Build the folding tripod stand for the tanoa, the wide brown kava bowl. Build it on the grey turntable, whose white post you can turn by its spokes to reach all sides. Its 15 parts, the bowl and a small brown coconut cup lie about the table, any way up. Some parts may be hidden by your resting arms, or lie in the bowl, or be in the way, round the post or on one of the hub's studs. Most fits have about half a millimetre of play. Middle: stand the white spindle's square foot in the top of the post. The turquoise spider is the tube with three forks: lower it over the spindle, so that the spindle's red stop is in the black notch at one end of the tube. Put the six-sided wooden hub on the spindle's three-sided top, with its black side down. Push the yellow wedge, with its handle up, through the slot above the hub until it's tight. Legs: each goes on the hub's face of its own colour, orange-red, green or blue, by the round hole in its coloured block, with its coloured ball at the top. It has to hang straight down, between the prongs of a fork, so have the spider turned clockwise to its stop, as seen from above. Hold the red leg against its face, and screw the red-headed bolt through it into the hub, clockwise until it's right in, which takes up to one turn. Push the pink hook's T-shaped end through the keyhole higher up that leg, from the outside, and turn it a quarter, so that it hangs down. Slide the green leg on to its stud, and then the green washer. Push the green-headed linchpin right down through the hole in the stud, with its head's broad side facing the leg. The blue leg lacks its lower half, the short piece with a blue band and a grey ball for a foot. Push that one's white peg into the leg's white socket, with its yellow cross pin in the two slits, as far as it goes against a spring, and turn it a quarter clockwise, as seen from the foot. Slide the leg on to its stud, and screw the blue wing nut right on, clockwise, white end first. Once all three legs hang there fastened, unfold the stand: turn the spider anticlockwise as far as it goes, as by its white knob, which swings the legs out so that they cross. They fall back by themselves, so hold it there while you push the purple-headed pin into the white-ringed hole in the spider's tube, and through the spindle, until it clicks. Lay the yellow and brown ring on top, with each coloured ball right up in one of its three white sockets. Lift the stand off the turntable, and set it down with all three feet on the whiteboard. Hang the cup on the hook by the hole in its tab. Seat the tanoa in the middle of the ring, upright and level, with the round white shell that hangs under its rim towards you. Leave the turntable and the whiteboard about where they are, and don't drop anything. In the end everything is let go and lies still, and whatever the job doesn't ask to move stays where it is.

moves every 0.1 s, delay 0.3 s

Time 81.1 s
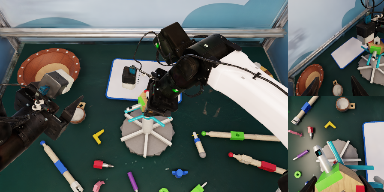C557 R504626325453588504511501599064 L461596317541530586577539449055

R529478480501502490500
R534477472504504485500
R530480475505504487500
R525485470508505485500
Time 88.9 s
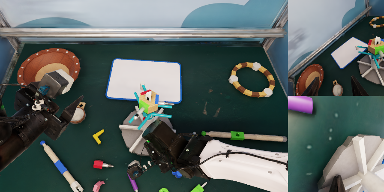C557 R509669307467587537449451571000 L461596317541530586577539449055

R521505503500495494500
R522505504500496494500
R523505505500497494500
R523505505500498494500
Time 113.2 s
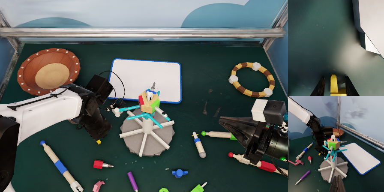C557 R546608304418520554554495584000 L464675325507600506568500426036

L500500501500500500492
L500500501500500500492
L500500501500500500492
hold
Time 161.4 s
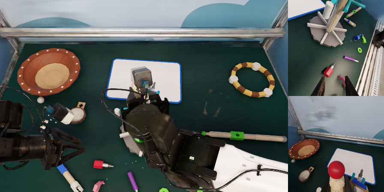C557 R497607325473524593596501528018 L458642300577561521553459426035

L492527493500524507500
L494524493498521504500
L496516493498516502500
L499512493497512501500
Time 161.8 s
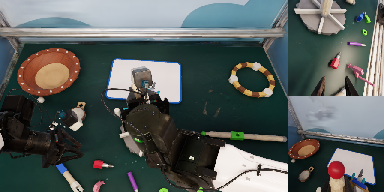C557 R497607325473524593596501528018 L455652300572569504538466414035

L500509492496509500500
L501509492495508500500
L501507492494506500500
L502506491495505500500
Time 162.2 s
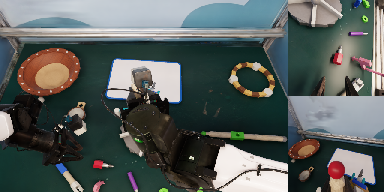C557 R497607325473524593596501528018 L454659300570571494525468409035

L504505491495504499500
L506506491495503499500
L506507490494503499500
L505506490494502499500
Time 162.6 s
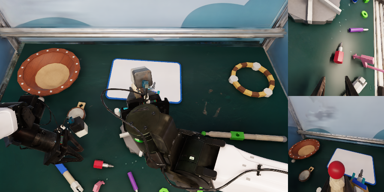C557 R497607325473524593596501528018 L454661300569572490521467408035

L503504490493501499500
L502503489494501499500
L502502489493501499500
L502502489494501499500
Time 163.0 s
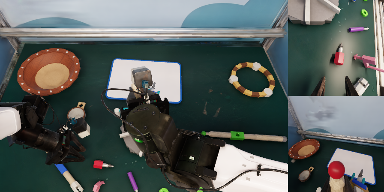C557 R497607325473524593596501528018 L455663300569572489518468407035

L502502489493501499500
L502501489494500499500
L502500490495500499500
L502499493497500499500
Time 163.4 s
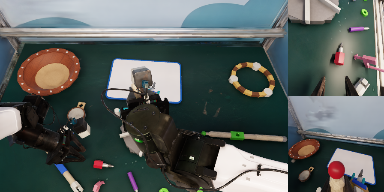C557 R497607325473524593596501528018 L455663300569571488518467407035

L501499496
L501499499
hold
hold
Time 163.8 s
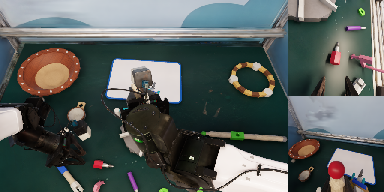C557 R497607325473524593596501528018 L456664298569571485518463409035

hold
L507506504502500499500
L513512507504500499500
L512511508504499499500
L512512508503499500500
L510511507
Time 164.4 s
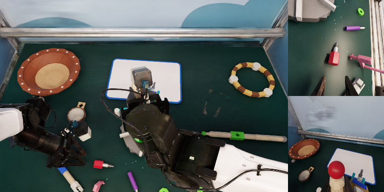C557 R497607325473524593596501528018 L457664297569570484516463409035

L511511505
L509510504501499499500
L508509505
L507508505
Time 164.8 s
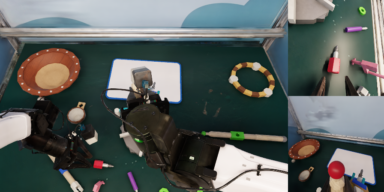C557 R497607325473524593596501528018 L460668296569571483515464408035

L507507504501499500500
L506506504
L506506504
L505506503
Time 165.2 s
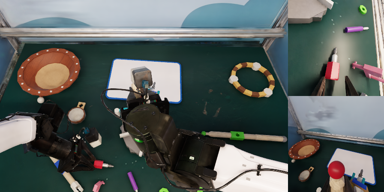C557 R497607325473524593596501528018 L463670295569570482514463408035

L504504505
L503502506
L502501507
L501501506
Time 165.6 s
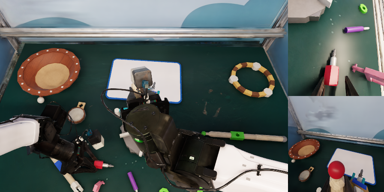C557 R497607325473524593596501528018 L464672294569570482514462408035

L501501505
L501501505
L501501504
L501501503
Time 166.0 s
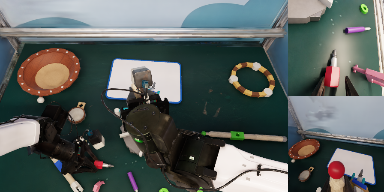C557 R497607325473524593596501528018 L464672295569571482515463408035

hold
hold
hold
hold
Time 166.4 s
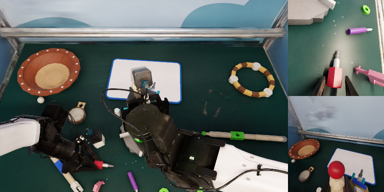C557 R497607325473524593596501528018 L464672296569571484515464408035

hold
L500500499499500500465
L500500500499500500466
L500500500499500500478
L499500500499500500478
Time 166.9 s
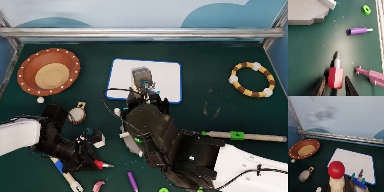C557 R497607325473524593596501528018 L465672296569570484516464408029

L499500500500500501478
hold
hold
hold
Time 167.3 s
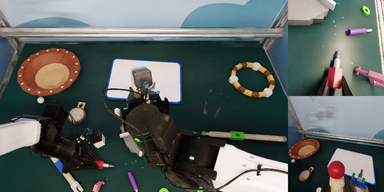C557 R497607325473524593596501528018 L465672296570570484515463408023

hold
L498488495497500501490
L498477490493500501490
L498461494494498501490
L499449500497496500490
L500439508498491498490
L502433513498488497490
L504430520498485494490
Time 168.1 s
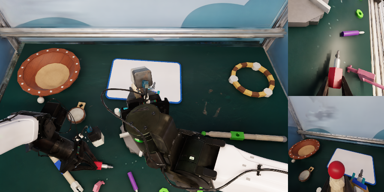C557 R497607325473524593596501528018 L465666294569569480516459410023

L506428525499483492490
L509431531501482489490
L511434536502481487490
L514446537503483486490
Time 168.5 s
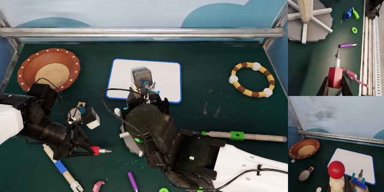C557 R497607325473524593596501528018 L465647301571569489524461411023

L515456538504485487490
L517471530505490489490
L518479524506494491490
L520484517506498493490
